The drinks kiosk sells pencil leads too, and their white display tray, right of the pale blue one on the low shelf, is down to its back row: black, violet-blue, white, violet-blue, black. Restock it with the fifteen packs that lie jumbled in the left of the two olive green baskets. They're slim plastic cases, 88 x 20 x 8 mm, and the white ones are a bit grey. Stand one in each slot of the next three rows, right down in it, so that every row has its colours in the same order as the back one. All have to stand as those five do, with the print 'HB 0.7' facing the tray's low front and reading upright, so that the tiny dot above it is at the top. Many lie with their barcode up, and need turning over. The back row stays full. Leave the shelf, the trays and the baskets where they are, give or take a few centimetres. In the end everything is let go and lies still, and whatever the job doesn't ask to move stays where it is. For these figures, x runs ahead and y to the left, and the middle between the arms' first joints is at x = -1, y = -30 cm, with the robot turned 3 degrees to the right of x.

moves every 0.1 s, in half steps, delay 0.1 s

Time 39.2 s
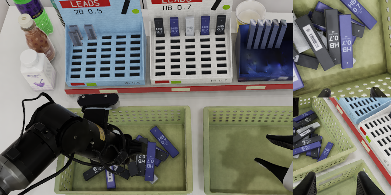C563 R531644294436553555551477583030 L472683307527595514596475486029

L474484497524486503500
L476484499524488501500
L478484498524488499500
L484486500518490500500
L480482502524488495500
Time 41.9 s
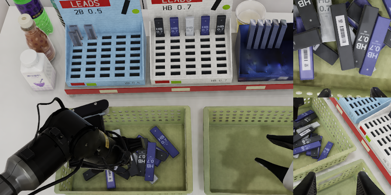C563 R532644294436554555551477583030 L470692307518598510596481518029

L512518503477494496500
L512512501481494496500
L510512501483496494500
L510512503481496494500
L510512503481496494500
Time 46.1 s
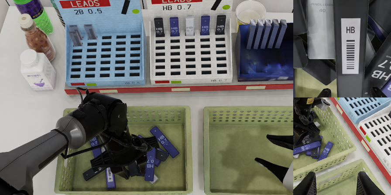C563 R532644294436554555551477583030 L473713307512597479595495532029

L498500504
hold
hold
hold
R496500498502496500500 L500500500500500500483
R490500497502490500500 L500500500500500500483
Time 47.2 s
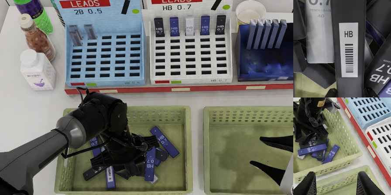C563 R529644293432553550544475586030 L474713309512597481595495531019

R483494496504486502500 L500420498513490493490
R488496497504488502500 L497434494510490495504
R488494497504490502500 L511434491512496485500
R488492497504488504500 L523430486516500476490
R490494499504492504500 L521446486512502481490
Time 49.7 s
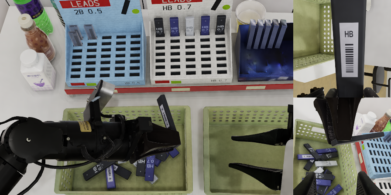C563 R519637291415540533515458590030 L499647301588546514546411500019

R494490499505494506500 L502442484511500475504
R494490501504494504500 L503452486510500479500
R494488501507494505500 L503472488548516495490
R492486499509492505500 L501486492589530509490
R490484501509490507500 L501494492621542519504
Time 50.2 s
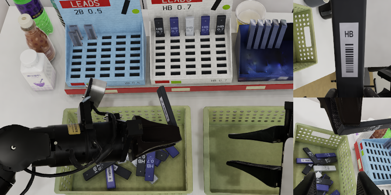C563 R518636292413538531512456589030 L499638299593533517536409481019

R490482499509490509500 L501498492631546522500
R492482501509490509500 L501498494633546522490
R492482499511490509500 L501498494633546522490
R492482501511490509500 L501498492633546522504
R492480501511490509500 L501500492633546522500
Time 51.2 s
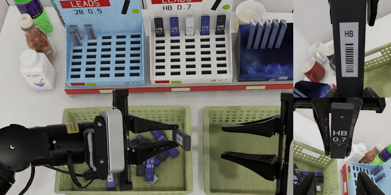C563 R515630293407527526507444583030 L499637299593532517498553415019

R498496500 L501500490
L501500490498504498504
L503500490
L501500492498502498490
L501500494
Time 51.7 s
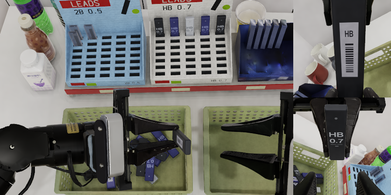C563 R515630293407527526507444583030 L499637299593532517496555417019

L500502496496502498504
hold
L500502498498500500490
hold
L500500502500498500504
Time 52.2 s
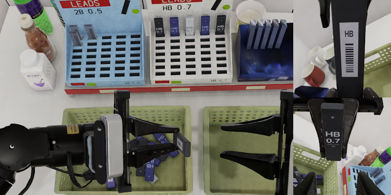C563 R515629293407526526507444583030 L500637298594532515495554416019

hold
R479494494498500500505 L498500502500498500490
R461488488496500502505
R453486489494502503500 L498500502502498500504
R468490499496506500500
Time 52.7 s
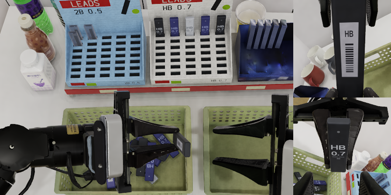C563 R511628291406525523506446584034 L499637298594532515496553416019

R474494505498506498500 L500500502502500500490
R474494505
R474494505 L500500502500500500504
R483494506
R485496506 L500500500500500500490
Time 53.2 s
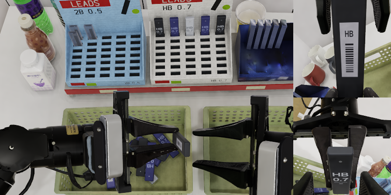C563 R505627290406526523506447585034 L499637298594532516496554416019

R484496504 L502500500
R485496506 L502500500500500500504
R486494505
R486494505 L500500500500500500490
R490496505
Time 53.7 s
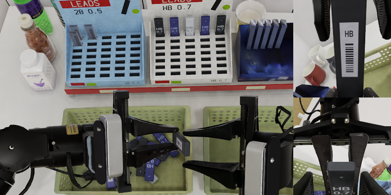C563 R502626289406526523506448585034 L499637298594532516496554416019

R497496506 L500500500500500500504
R499498506
R501498506 L500500500500500500490
R501498506
R501498506 L500500500500500500504
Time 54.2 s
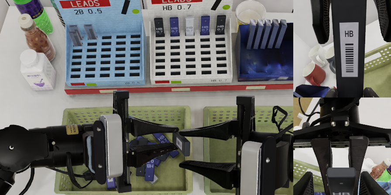C563 R501626290406527523506447585034 L499637298594532516496554416019

R500498504
L500500500500500500490
hold
L500500500500500500504
hold
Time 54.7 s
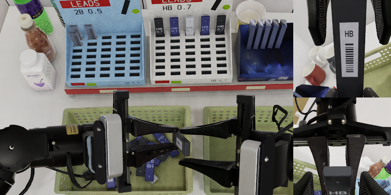C563 R501626290407527525507447585034 L499637298594532516496554416019

R500498500500500502477 L500500500500500500490
R500498500500500502477
R500498500500500502488 L500500500500500500504
R500498500500500502493
R500498500500500502493 L500500500500502500490
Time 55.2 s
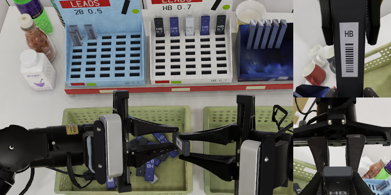C563 R501626290407527525507447584019 L499637298594532516496554416019

R500500500500500502493
L500500500500500500504
hold
L502500498498500500490
hold
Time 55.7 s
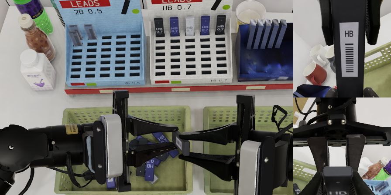C563 R501626290407526525507446584019 L499637298593532516496554416019

L502500498498500500514
L502500498500500500512
L502500500500500500507
hold
hold
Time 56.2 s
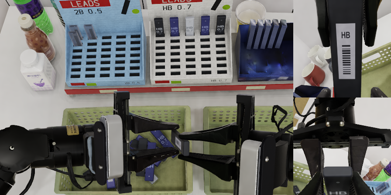C563 R501626290406525525508447584019 L499637298594532516496554416030

hold
L478494502
L456490501
R503522508489506491490 L447504490486498505500
R504544518476512484490 L451518471473500509500
R505560526468518481504 L464534468461496514500
R505566532466520479500 L475548469458492517500
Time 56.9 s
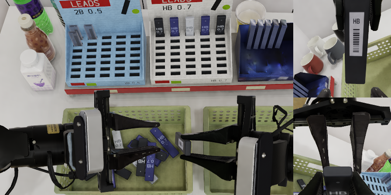C563 R502629291409531526509453588019 L492638298592536516498547412030

R506570536466522479490 L479554474456488519500
R508570537467524477490 L482556478456486521500
R510566537468526479504 L484556478458486521500
R514564537470528479500 L483556476458484521500
R516560539472532481490 L482556478460482520500
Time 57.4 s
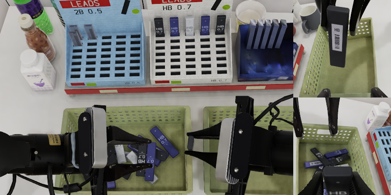C563 R504643297419551530519474595019 L488648295585551513504519402030

R518558538474532481490 L482554478460480520500
R521556542476534482504 L478552480462476522500
R521554544478536482500 L476550482464474522500
R523550544480538484490 L474548487466472522500
R525546544482540486490 L475548489468470521500
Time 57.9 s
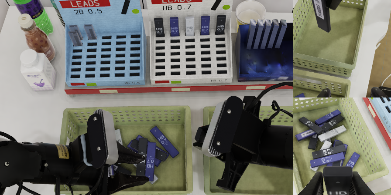C563 R509655304435567537539488591019 L485658292575566510519494402030

R527542545487540487504 L473546491470468521500
R527540547489542487500 L471544493472466521500
R527536549491542487490 L470542497476464521500
R528534551493544489490 L468540497478462518500
R528530551497544490504 L466538502480460518500
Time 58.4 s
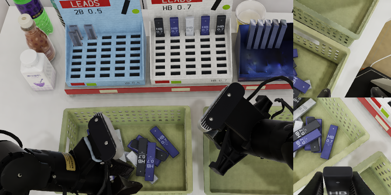C563 R515664312454576545564493577019 L480666290561578511543479412030

R530526551499544492500 L466534504482458518500
R528520553503544494490 L467530508486458516500
R526516556506544495490 L467530510488456515500
R524510556510544497504 L467528512489456513500
R522506556512544499500 L467524514491454513500
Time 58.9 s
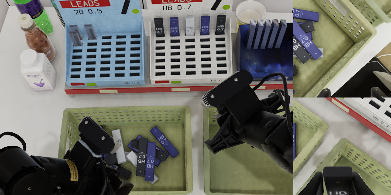C563 R521669321474579555585491553019 L474673291547587517569476432030

R518502556516542502490 L468520517495452511500
R516498557519542504490 L468518519497452510500
R512494557521540506504 L468516521501452508500
R510490555525538507500 L470512521503452506500
R504490540519524504490 L478510516502468504500
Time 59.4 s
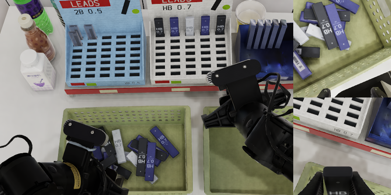C563 R526670332492573568597489523019 L468676295533590527589479460030

R500488536519520506490 L480504516504470502500
R496488535519516506504 L482504516506474501500
R496488535519518508500 L482504516506472499500
R495490527515510504490 L485502512506480501500
R492490521512508503490 L489500509506484499500
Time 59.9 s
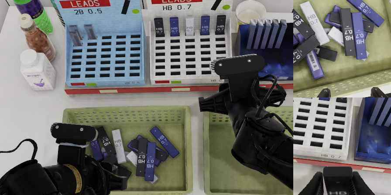C563 R527669338500564577600494506019 L465677298526590535596480480030

R490488521512506503504 L489498511506486499500
R490488521513508505500 L489500511506484499500
R492488523515508504490 L489500511506484499500
R492488523515508504490 L487500511506484499500
R492492519512506503504 L489500509506488499500
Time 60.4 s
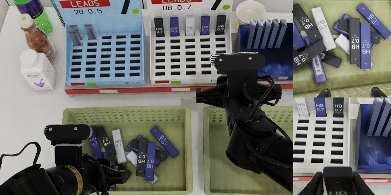C563 R526667341502558581600498499019 L464677299522589541597479491030

R493494513508502501500 L491500507504494500500
R495496509504500498490 L492502503
R495498507 L494500503
R494498505502498496504 L494500503
R496498504 L494500503
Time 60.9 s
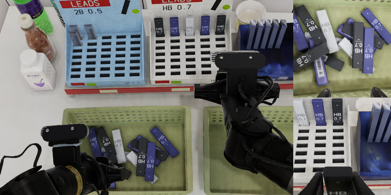C563 R526666343503555583600501496019 L464677300521588543598479495030

R496500504502498496490 L496500502
hold
R500498502502498498504
R500498500
R500498500500500500490
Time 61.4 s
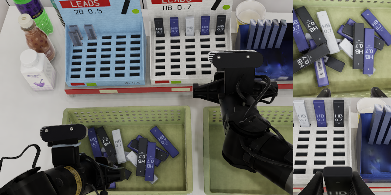C563 R525666343503554584600499497019 L463677300521588543598479495030

hold
R500500498500500500504
hold
R500500498500500500490
hold
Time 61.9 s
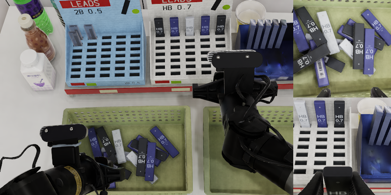C563 R525666343503554584600499497019 L463677300521588543598479494030

hold
R501508512500502500504 L496510504499510510500
R501514524 L493518509496522523500
R500520534502500500490 L493526511495532529500
R500520540 L493530509491536531500
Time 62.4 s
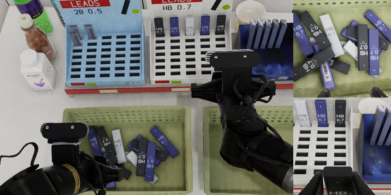C563 R525667345503554584600498497019 L462678301519588543598485487030

R502520540 L495530509489538529500
R502520540 L495528509489538527500
R502522540502500504490 L493526509487540526500
R502522540 L493526509486540524500
R502522540 L491526509484540522500
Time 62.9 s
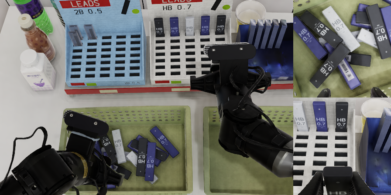C563 R525672352503554584600498498019 L460685304510594533592504461030

R504520540 L493526507484540520500
R504518538 L491526507482542518500
R504516538 L491526507482542518500
R504512536 L490526505482542516500
R506510534 L490528505479542514500
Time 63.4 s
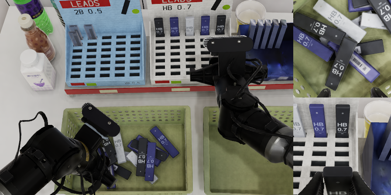C563 R525677359502554584600499498019 L457691307505597522576511436030

R505508530 L490526505481540510500
R505506526 L492522503483536508500
R504504522 L494516501485530506500
R503502514 L500510500488518501500
R503502512 L500508498488516501500
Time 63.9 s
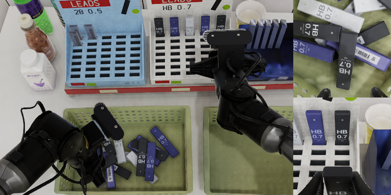C563 R525678363502553585600500498019 L454695309502599512555509417030

R505502514 L500510500488516501500
R506502515 L498512500486520501500
R505504514 L498512500486522501500
R505504510 L500508498488514499500
R503502508 L504504496492506499500
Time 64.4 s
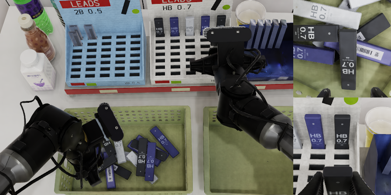C563 R525678365502553585600499498019 L453698310502600507544505410030

R503502506 L505500493494500499500
R505502506 L505498493
R504502504 L505500493
R504502504 L505500493
L503500494
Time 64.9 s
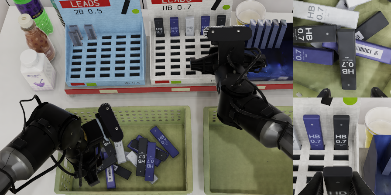C563 R525679366502553585600499498019 L453698310502600505542504409030

L502498496
L502500498
hold
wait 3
R501498528502500500490 L520516516494498505500
R503498552 L537530528489498509500
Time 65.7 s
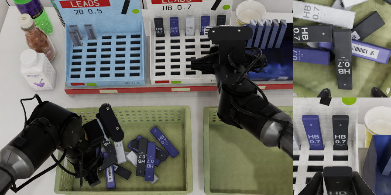C563 R525679366502553585600500498019 L454698310502600503543502410030

R506500560 L544536534487498511500
R506502556 L533536525491500511500
R503500546 L522532516493500509500
R500500538 L513528511497500508500
R499500526 L509520509
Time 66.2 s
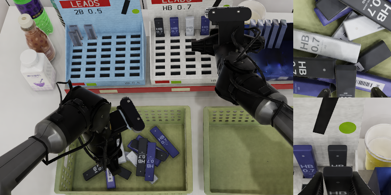C563 R526679378502553585600500497019 L461706314497600494545496411030

R498500522 L505518508500502504500
R500502518 L503518508
R500502516 L503518508
R501500512 L503514508
R501502508 L503514506502502502500
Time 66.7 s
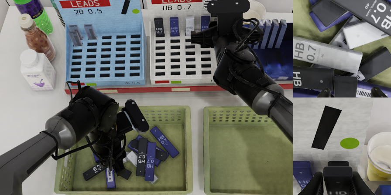C563 R526679382502553585600500498019 L461709314494600492546495411030

R501502506 L500518502
R500504504 L498518502
R500504502 L498516502
L498512500
R498500500502500500504 L496508500
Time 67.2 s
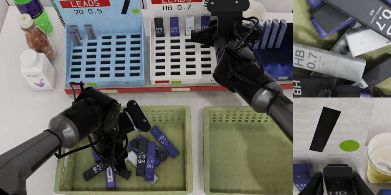C563 R526680383502553585600499498019 L462711315494599492546495412030

R498500500502500500490 L496506500
R498500500500500500493 L496506500
R498500498500500500493 L496506500
R498500498500500500493 L498506500
hold
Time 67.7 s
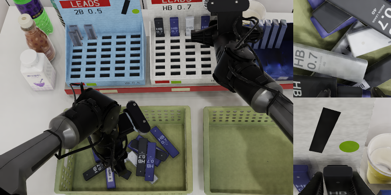C563 R526680384502553585600499498019 L461712315494600492546496411030

hold
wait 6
R500502498
R500504498
R500506498
R500510498
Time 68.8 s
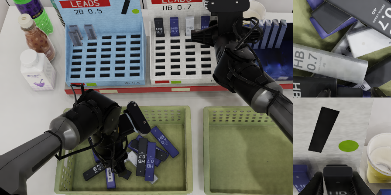C563 R527681384503553585600500497019 L461712315494600493545496411030

R498512500
R498514500
R496516500
R496514500
R496514498
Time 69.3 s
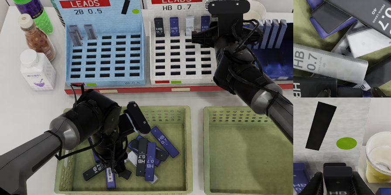C563 R527681384503552585600500497019 L461712315494600493545496411030

R498514498
R498514498
R498514498
R498514498
R498512498
R500512498
R500512498
R500510498
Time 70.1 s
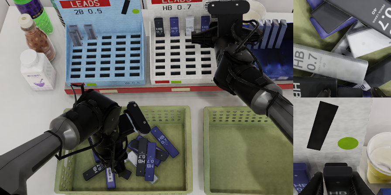C563 R527681384503552586600500497019 L461712315494600493545496411030

R500508498
R500508500
R500494502
R500482502
R500482502
